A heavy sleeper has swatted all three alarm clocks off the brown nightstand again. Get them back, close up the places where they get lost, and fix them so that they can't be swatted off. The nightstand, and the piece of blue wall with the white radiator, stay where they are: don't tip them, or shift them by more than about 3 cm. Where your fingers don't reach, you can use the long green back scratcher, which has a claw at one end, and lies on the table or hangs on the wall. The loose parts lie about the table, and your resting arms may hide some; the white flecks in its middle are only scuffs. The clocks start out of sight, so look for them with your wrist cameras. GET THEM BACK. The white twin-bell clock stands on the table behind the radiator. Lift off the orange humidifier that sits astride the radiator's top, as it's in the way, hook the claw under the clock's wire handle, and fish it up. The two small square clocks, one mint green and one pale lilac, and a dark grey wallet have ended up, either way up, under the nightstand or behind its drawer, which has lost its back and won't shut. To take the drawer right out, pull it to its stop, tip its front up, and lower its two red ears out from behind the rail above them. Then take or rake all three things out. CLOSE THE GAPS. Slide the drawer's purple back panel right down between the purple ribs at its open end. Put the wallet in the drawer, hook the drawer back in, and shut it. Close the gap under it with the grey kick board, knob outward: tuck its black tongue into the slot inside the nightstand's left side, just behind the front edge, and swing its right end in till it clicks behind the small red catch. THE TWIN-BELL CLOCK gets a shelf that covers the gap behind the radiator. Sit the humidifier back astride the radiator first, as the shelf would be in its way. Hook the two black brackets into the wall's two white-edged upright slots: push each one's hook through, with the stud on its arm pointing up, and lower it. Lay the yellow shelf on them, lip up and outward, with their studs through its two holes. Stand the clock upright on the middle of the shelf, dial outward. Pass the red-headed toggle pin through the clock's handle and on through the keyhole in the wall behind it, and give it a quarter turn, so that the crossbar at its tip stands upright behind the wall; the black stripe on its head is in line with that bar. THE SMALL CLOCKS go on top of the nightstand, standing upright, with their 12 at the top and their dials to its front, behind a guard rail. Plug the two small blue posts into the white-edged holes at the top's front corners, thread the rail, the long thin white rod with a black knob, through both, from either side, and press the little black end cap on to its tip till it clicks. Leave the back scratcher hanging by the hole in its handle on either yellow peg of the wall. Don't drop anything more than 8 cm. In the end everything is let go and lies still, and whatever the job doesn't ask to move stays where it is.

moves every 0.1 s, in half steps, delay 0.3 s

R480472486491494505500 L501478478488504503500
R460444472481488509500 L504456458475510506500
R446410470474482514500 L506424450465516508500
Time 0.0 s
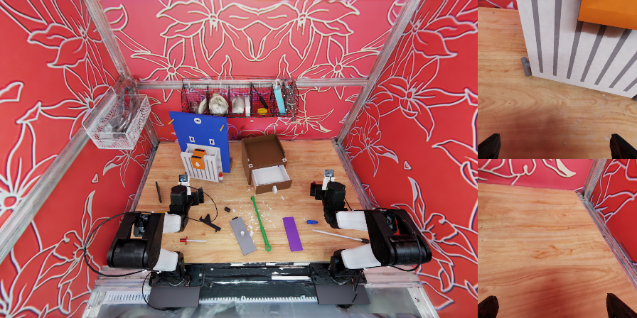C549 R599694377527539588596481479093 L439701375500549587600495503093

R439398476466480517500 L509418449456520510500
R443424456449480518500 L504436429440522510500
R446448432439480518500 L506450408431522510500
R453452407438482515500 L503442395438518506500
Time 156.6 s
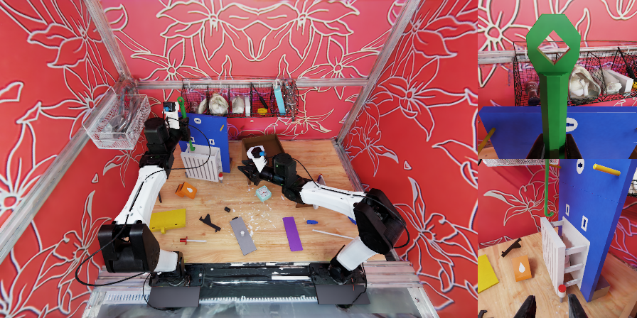C549 R498653373416515551552499586029 L446616403522505597598499478016

L505526509
L504526511
L503534512497498501490
L504542515493498501490
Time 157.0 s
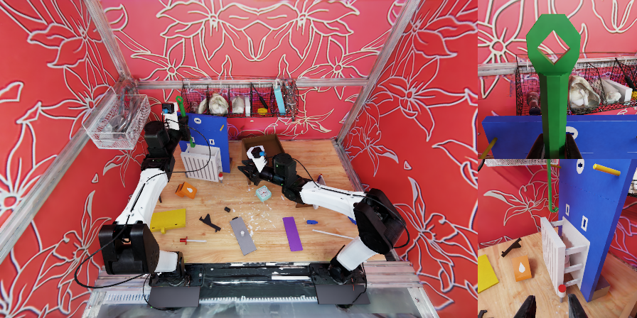C549 R498653373416515551552499586029 L446615402522497598598500478016

L504544515491498500490
L504546515491498500490
L507546514493500501490
L506542511493500501490
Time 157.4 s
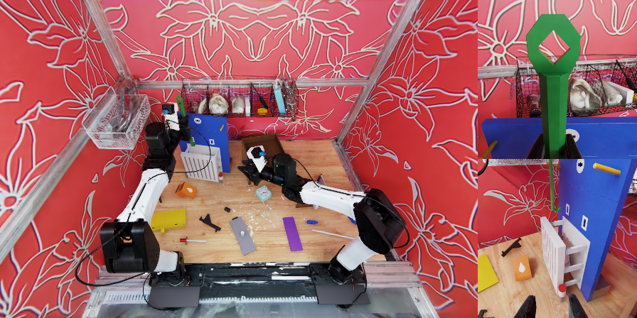C549 R498653373416516551552499586029 L445616403521496598598500479016

L507536508493500501490
L506528505
L506526505
L506526505
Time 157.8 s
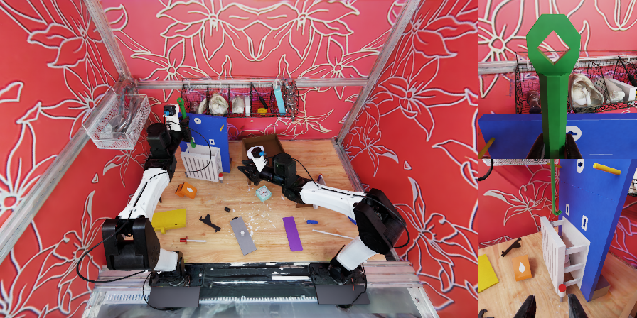C549 R498653373416516551552499586029 L445618405521497598598500479016

L506526505
L505526504
L501520503
L499510502
hold
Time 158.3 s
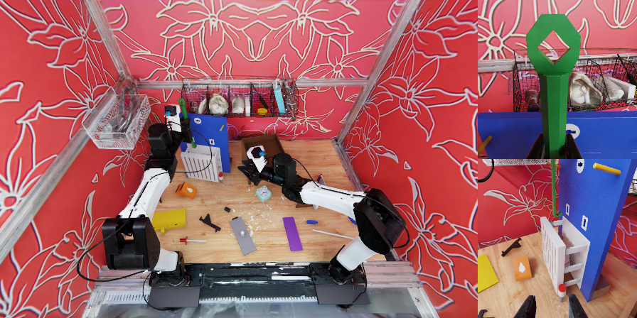C549 R498653373416516551552499586029 L446620405522498598598500478016

hold
hold
L500500500506500501490
L503500499511500501490
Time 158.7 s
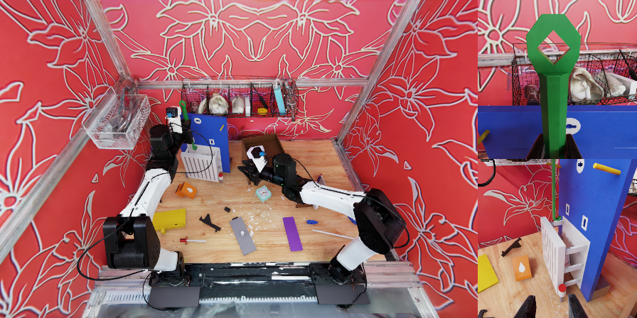C549 R498653373416516551552499586029 L446622405521500598598499479016

L503524499511500501490
L502542501509500500490
L499560502506500501490
L499562502
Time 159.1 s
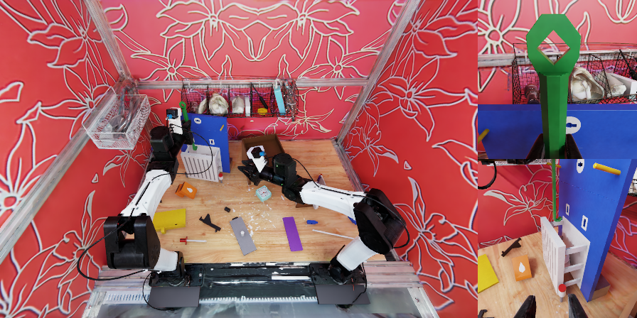C549 R498653373416516551552499586029 L446623405521498598598500479016

L500556500
L500548500506500501490
L498536499509500500490
L500528500509500500490
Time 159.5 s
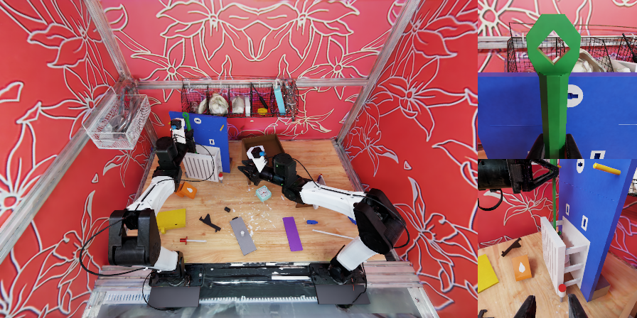C549 R498653373416516551552499586029 L447636405521499598598499479016

L500534500504500500490
L499544502500500500490
L499530502
L500512500
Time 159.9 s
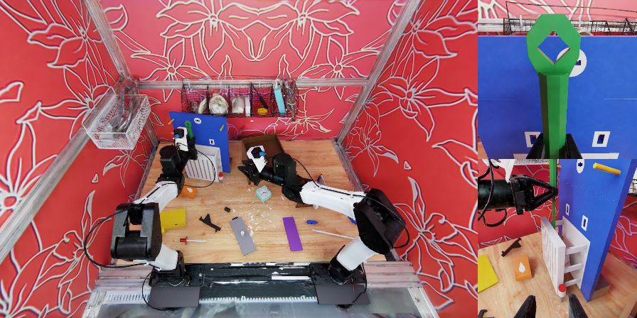C549 R498653373416516551552499586029 L447645405521499598598499479016

L499494506
L500488513
L503490521
L503488526
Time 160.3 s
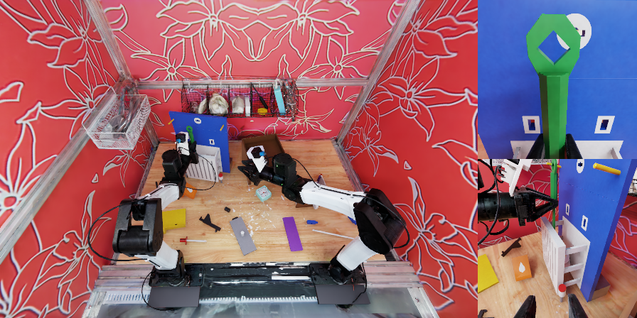C549 R498653373416516551552499586029 L447651405521501598598499479016

L504478529
L507474528506500501490
L504476520
L503478512
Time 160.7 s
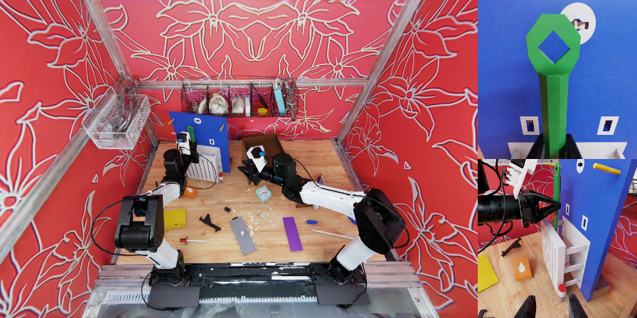C549 R498653373416516551552499586029 L447653408521502598598499479016

L499476506503500499490
L499470506500500500490
L499464506
L500460504
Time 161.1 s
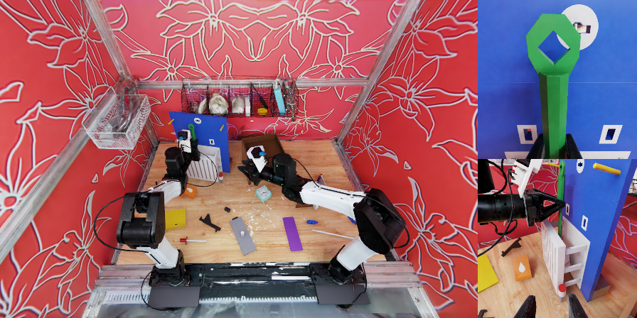C549 R498653373416516551552499586029 L448652410521501598598499479016

L497454496498500499490
L494446493498500499490
L496428489498500499490
L494418489
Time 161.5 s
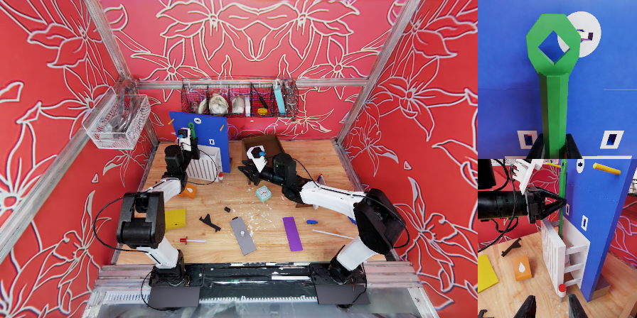C549 R498653373416516551552499586029 L448651411521503598598499479016

L496404489
L496392489
L496366489507500499490
L495350487512500499490
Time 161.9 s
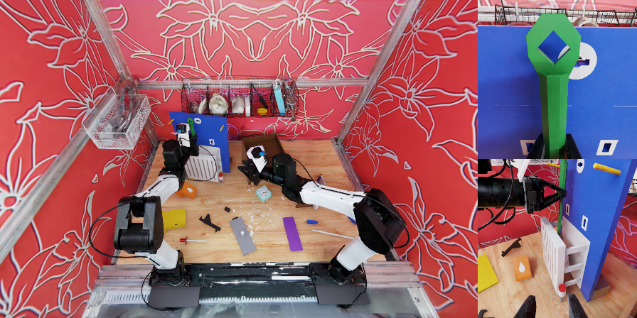C549 R498653373416516551552499586029 L448646410521506598598498479016

L497348483512500499490
L498356481511500501490
L496364480507500499490
L495366478507500499490
